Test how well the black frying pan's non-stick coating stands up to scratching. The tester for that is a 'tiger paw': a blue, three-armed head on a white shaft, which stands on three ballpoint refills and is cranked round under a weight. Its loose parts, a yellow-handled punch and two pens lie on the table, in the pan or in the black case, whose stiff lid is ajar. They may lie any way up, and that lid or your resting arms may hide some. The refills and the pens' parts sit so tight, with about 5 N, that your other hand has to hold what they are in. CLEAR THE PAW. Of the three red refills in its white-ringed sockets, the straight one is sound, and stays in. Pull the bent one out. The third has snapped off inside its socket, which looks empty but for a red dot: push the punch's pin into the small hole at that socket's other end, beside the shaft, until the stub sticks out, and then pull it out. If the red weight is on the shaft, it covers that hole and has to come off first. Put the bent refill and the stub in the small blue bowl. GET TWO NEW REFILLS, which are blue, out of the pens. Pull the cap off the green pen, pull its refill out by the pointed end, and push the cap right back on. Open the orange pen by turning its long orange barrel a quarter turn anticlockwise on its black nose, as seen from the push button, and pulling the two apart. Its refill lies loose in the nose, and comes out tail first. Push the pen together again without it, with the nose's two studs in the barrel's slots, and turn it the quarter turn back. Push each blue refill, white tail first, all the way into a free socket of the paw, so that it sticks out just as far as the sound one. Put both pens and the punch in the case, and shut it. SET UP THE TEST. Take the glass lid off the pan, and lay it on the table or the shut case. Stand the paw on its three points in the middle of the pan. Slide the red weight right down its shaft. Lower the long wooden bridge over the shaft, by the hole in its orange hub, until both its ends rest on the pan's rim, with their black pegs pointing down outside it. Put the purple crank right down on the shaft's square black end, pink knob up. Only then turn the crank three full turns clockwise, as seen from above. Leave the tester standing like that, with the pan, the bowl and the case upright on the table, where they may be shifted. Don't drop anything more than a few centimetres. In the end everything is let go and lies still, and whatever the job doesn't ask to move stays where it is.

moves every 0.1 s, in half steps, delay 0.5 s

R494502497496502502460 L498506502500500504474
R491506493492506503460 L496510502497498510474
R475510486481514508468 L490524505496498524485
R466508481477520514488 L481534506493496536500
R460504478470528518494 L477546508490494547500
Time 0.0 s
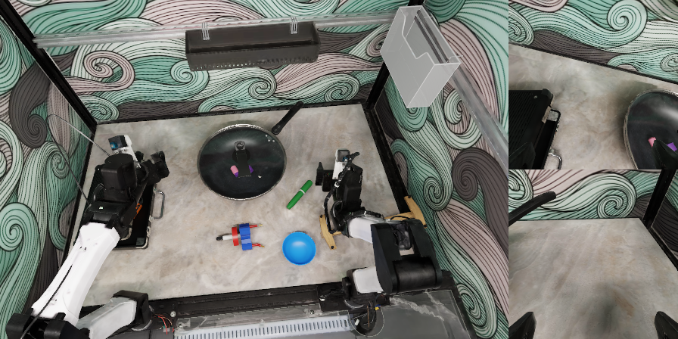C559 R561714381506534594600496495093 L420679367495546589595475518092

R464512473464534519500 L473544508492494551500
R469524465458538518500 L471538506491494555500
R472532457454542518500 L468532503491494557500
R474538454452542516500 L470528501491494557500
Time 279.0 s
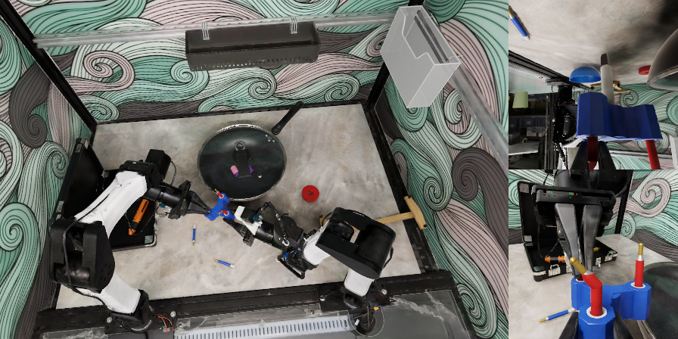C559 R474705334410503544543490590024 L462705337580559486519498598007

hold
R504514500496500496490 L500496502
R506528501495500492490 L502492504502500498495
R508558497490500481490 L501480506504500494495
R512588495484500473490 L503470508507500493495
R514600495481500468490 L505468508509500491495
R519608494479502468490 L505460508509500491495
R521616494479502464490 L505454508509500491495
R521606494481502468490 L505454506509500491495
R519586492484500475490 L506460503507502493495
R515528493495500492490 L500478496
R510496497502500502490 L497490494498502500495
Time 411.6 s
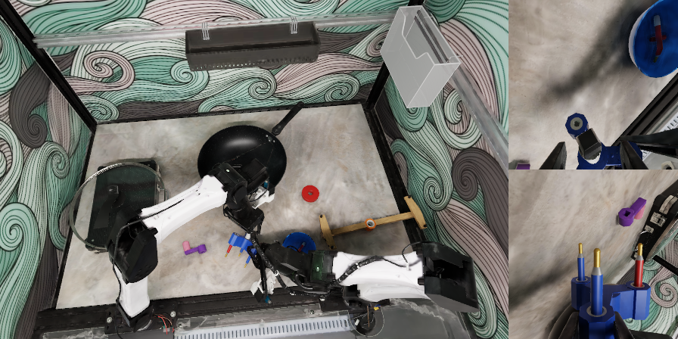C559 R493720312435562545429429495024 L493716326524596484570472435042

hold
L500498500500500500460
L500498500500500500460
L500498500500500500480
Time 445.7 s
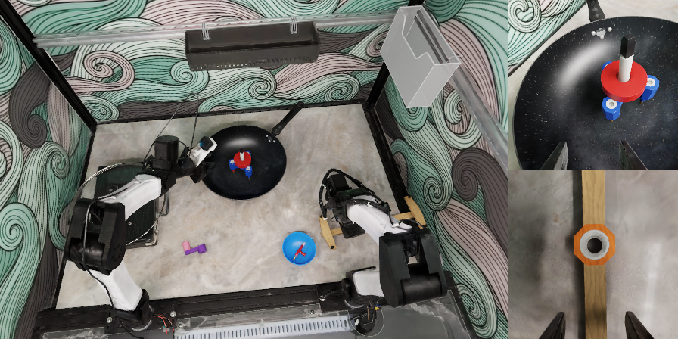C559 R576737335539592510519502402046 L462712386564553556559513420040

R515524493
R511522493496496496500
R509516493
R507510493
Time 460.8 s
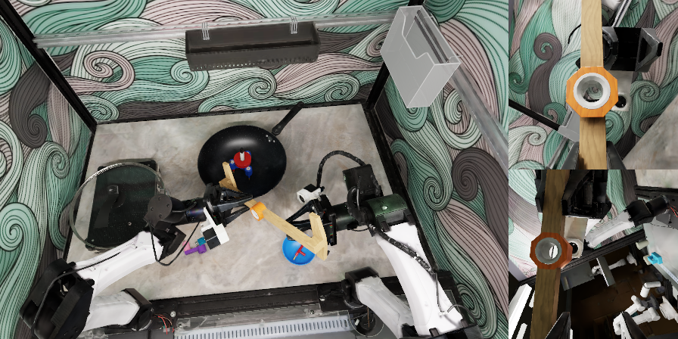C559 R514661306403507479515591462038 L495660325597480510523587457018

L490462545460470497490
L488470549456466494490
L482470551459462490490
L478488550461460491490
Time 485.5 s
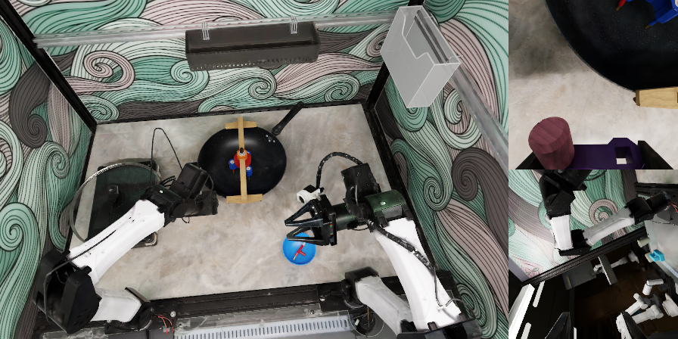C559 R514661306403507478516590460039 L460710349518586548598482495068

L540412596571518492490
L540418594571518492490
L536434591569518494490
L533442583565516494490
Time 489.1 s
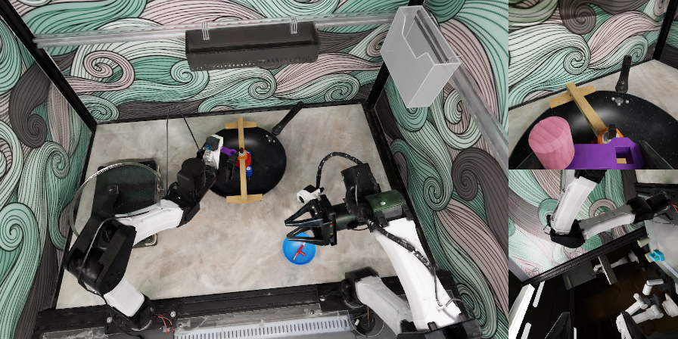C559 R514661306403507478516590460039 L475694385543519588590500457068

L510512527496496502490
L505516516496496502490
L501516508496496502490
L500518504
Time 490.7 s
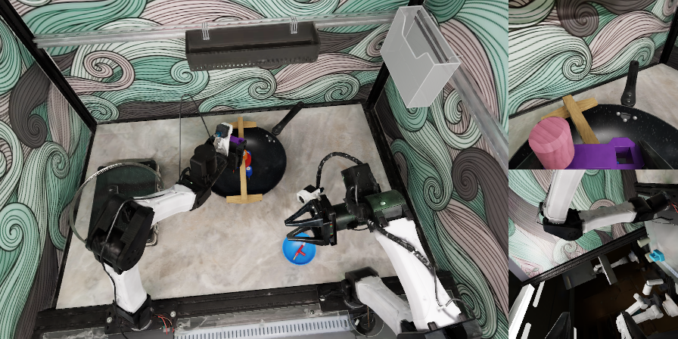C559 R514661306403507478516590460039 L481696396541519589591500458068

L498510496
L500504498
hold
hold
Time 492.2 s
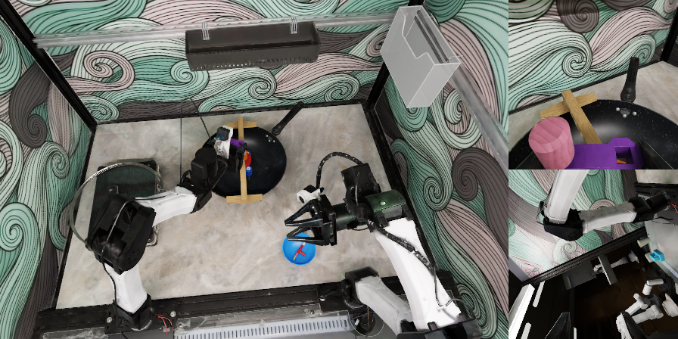C559 R514661306403507478516590460039 L481699394540520589591500459068

L500524502
L500528500
L500524500
L500520500
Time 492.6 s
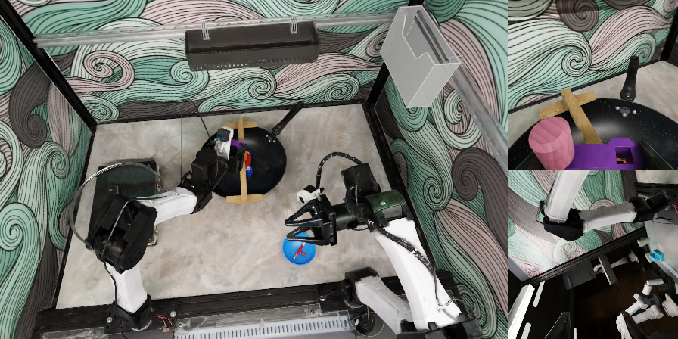C559 R514661306403507478516590460039 L481701394540521589591500459068

L500516500
L500520500
L500514500
L500514500
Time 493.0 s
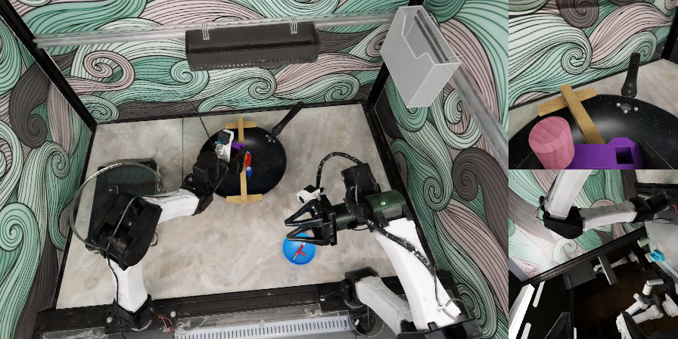C559 R514661306403507478516590460039 L481704395540520589591500459068

L500518498
L500516498
L500516498
L498518498
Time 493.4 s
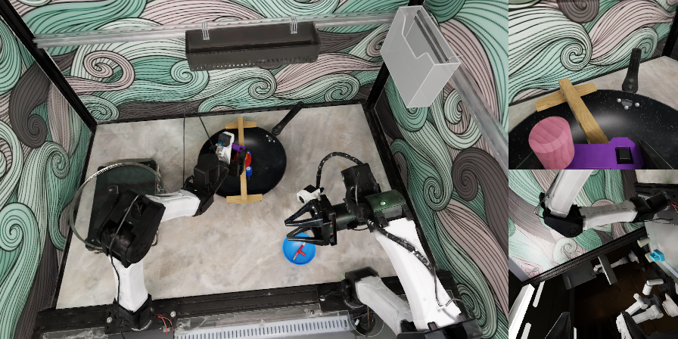C559 R514661306403507478516590460039 L481706395540520590591500459068

L498518500
L500516498
L500516500496500504490
L498516498494500503490
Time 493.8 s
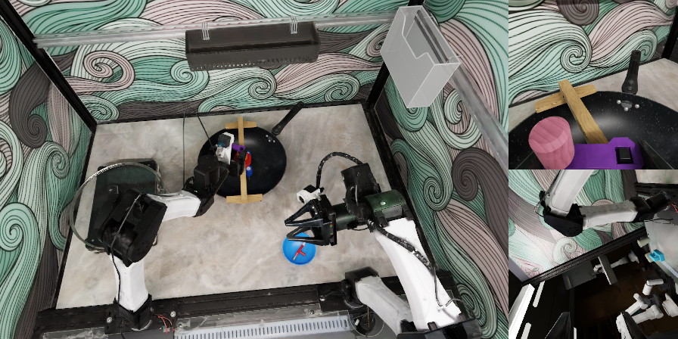C559 R514661306403507478516590460039 L481706395540518590591500459068

L498516498496500504490
L498516498496500504490
L498516498496500504490
L498516498494500503490
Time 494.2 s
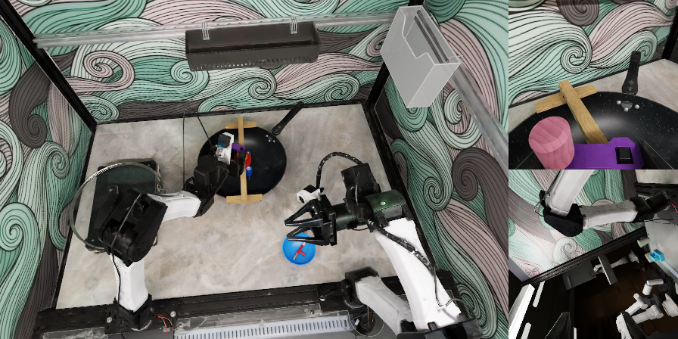C559 R514661306403507478516590460039 L481706395540518590591500459068

L500516498494500503490
L500516498
L498516500
L498514500
R498504504504502496500 L500514498496500504520
R495510508509502493500 L500512500496500502520
R486524519518506481500 L500510500498500502518
R481540531524510472500 L502488500
R474550540529514464500 L502486500
R474556550533518461500 L502484498
R473560556536520459500 L495472486
R473560558538522459500 L488460471
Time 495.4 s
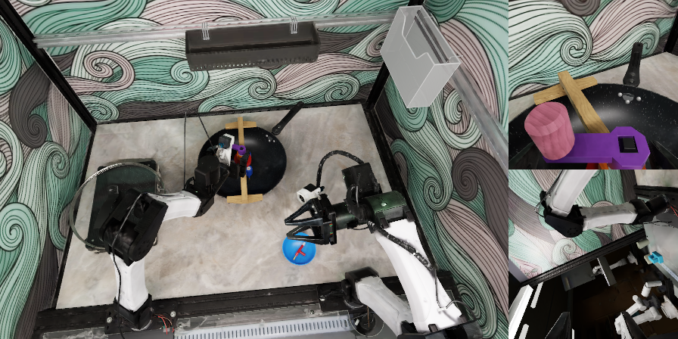C559 R513662307403510480517591463039 L480709394539522589592499460086

R475560562540524459500 L482436458504506500500
R474558564540524459500 L478410454504510502500
R485542555531522469500 L485406469508508499500
R485540555531522471500 L489376487510518499500
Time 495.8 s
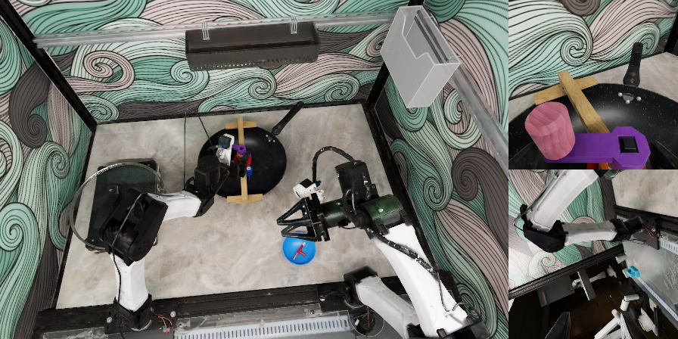C559 R509668310405529485532592476039 L480709394539522589592499460086

R485536555533520471500 L490360499508526501500
R486530549530518474500 L489362507510526499500
R483532555534520473500 L493356513510534499500
R481532559539520469500 L497376508508542503500
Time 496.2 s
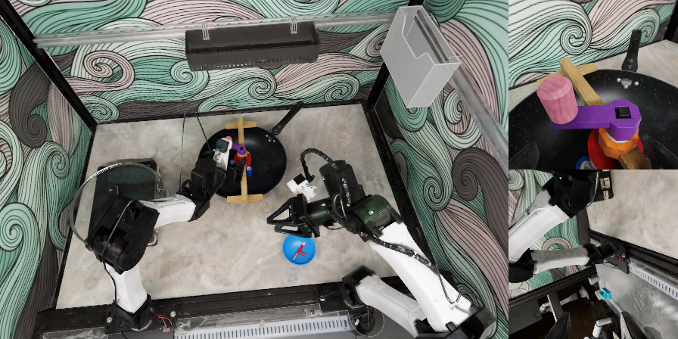C559 R505677316413550498550586489039 L478707387541530586590502457086

R477536562543520466500 L495408508501550508464
R476540568545522464500 L494428505501554510464
R478534572549524464500 L498448504499556512480
R480530573551524464500 L502470502495558512500
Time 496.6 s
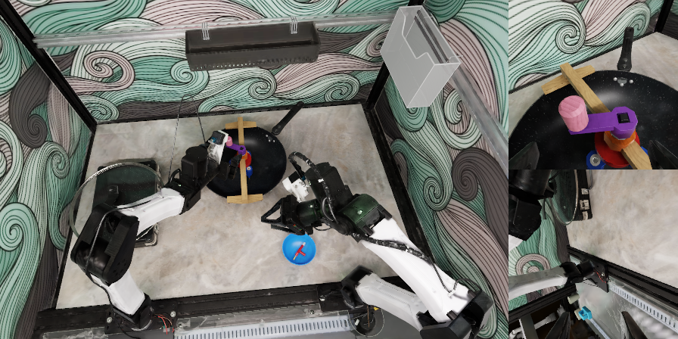C559 R503683320422562508562579496039 L474699389548538579585503447086

R480528575551524464500 L500478500493558513500
R480526575553524464500 L496474500493558513500
R480522575553524464500 L494472499495558512500
R480518575553522466500 L494478497497556510500
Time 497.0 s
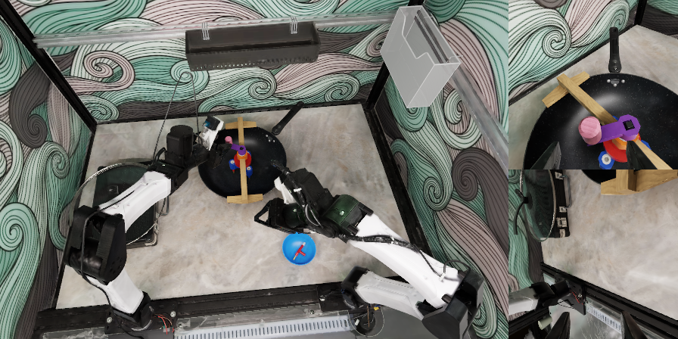C559 R498692325436574522576564504039 L471694392560547564572504430051

R480514575555522467500 L495486490497546506500
R478510574555522467500 L497488486500536504500
R476506570553522468500 L501476486504524498500
R478502564551520472500 L504460494510516495500
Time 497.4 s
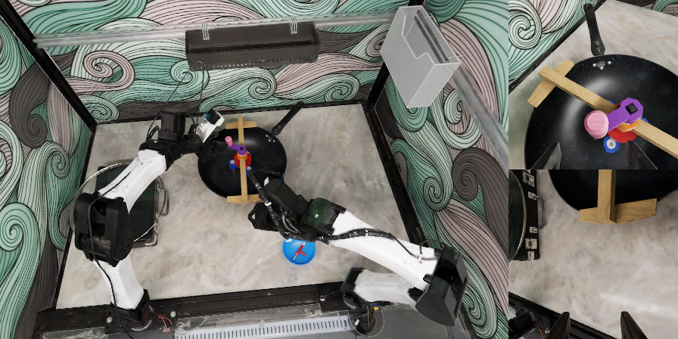C559 R495702331455580539589545510039 L469696395568559543552501415051

R485494555544518480500 L504450502515510491500
R488488547540516483500 L505446512517508489500
R488486541535514485500 L507446517519506488500
R487484537531512487500 L506446519519504488500
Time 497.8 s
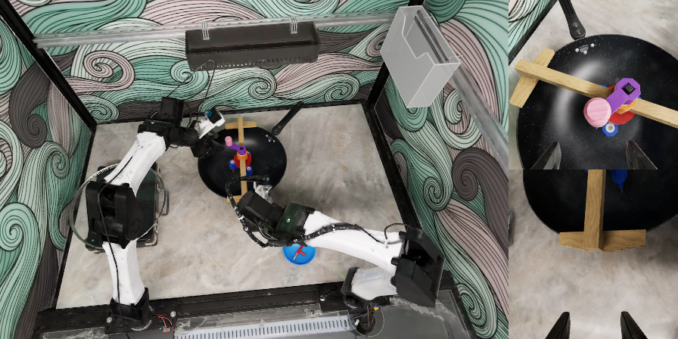C559 R491709338474579556596524512039 L468701392570567526538496408051

R489488531527510488500 L504452518517502489500
R491488529525510490500 L503460514515502493500
R492486523523508494500 L503466510512500495500
R492486521523508492500 L502478504508500497500
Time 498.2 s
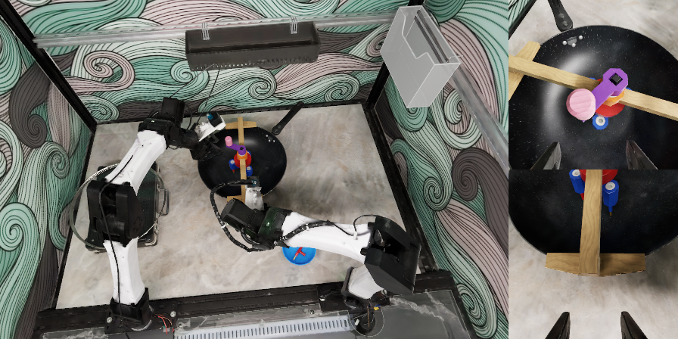C559 R490712342484573566599513510039 L468701391571567524536496407051

R490488521523508492500 L500486500
R490488519521506492500 L498490496
R492486517518506496500 L497492494
R497482514516506497500 L497494494
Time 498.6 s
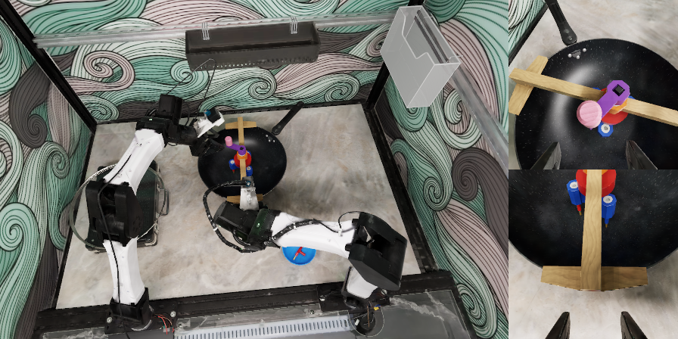C559 R489713345490570571599506508039 L468697394573562527535499406051

R495480512514504499500 L499500494
R495482512512504501500 L498506496
R495482510512504501500 L498512498
R495484508510504501500 L500510500
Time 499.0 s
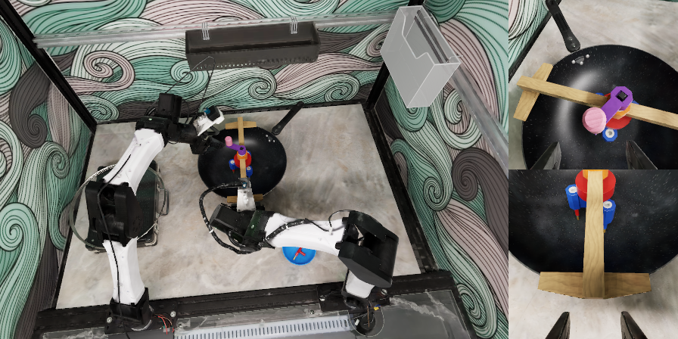C559 R488715346494567574600501507039 L469695394574561528534502406051

R497490506508502499500 L500508500
R500496504 L500506500
L500506500
L500506500
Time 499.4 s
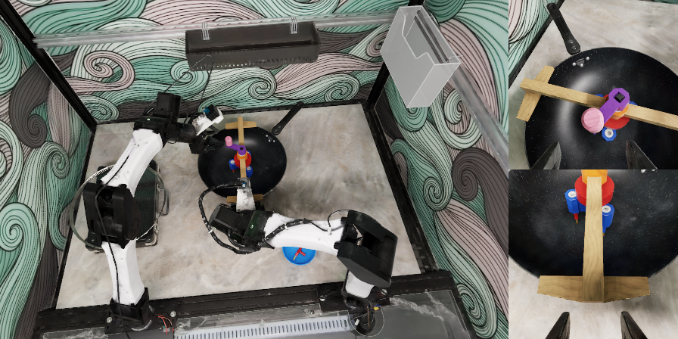C559 R488713347494565576600501507039 L468694394574561529534502406051

L500506500
L500506500
R502504498 L500504500
R502504498 L500504502
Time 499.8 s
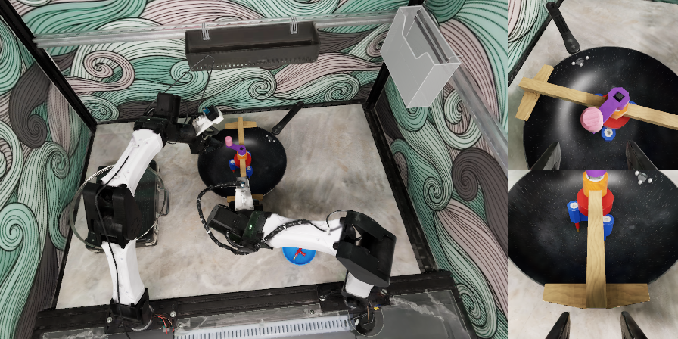C559 R487712348495562579600501506039 L468694393574561528535502406051

L500504502
L500504502
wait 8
R499504506 L506506504
R499506512 L509508507
R498512524 L521516512
R496518528 L525518516
R497520532 L529516517
R498518528 L529512515
R494514524 L525506516
R494514520 L521502516506500499500
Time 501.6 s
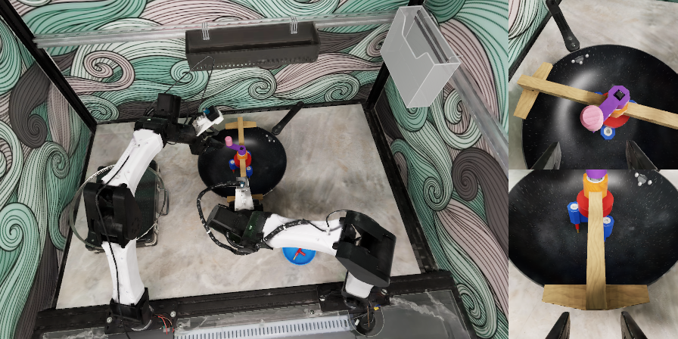C559 R487712349495561579600500506039 L468697394573562528536500407051

R494516520 L521504516
R496514518 L519504514
R497512516 L519504514
R499512516 L517502513
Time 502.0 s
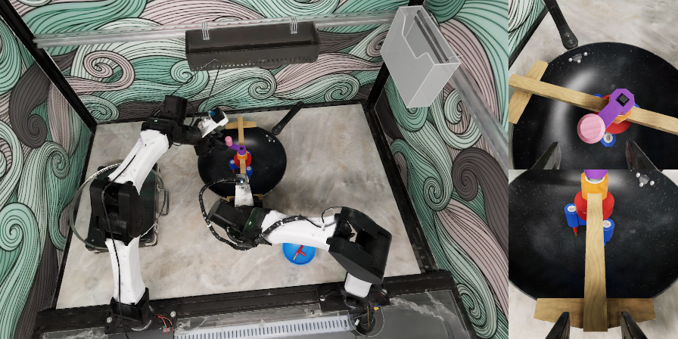C559 R487714353495561579600500506039 L472700395573562527535499406051

R497510512 L515498511
R499508508 L511496509
R497506506 L509496509
R500506504 L507496509
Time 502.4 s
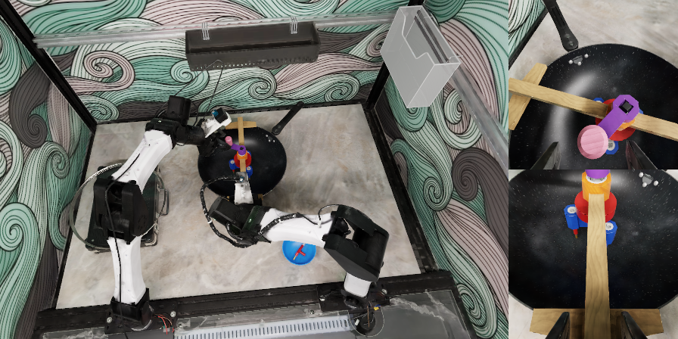C559 R487716355495561579600500506039 L474701396573562527535499406051

R500506504 L507496507
R500506504 L507496507
R500506504 L506498504
R500504504
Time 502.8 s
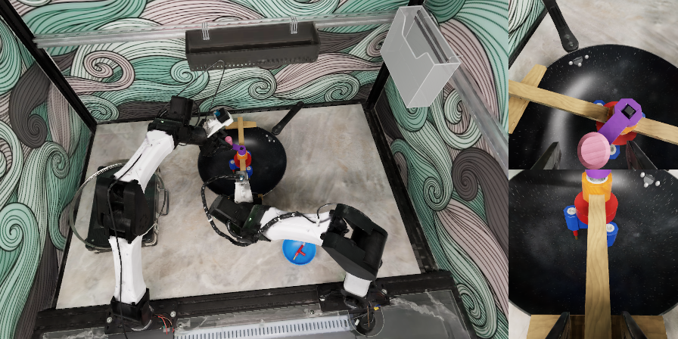C559 R487717356495561579600500507039 L474701396573562528536500407051

hold
hold
hold
R500498500502500500462 L498500498500500500460
